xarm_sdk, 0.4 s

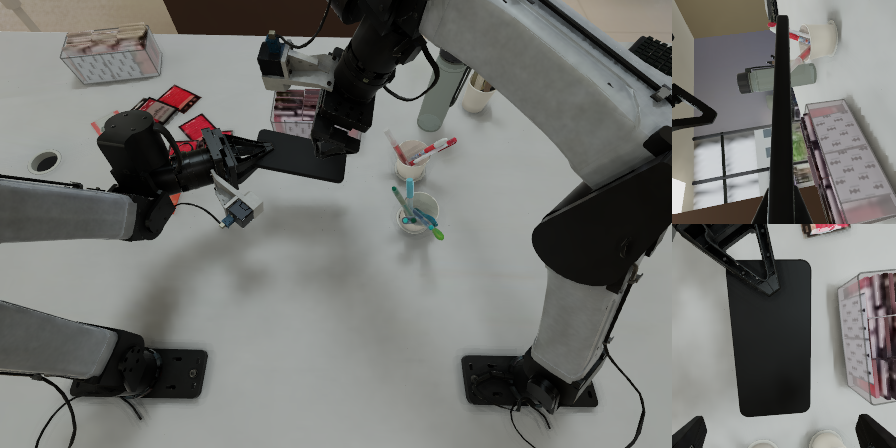R 336 19 211, 12 38 -92, 99 -13 7, 93. L 340 123 145, 46 -87 -14, 3 18 -98, 10. Camera -3 2 571, 44 0 -90, 2 -100 1
right.set_servo_cartesian([335.7, 18.6, 211.3, 175.4, -23.0, 84.4])
right.set_gripper_position(837)
left.set_servo_cartesian([340.4, 122.9, 144.6, -98.2, 6.2, -152.9])
left.set_gripper_position(85)

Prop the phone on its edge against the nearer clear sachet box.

right.set_servo_cartesian([318.0, -39.8, 234.0, 177.1, -21.1, 84.7])
right.set_gripper_position(850)
left.set_servo_cartesian([349.6, 125.3, 154.5, -101.9, -1.3, -151.1])
left.set_gripper_position(0)
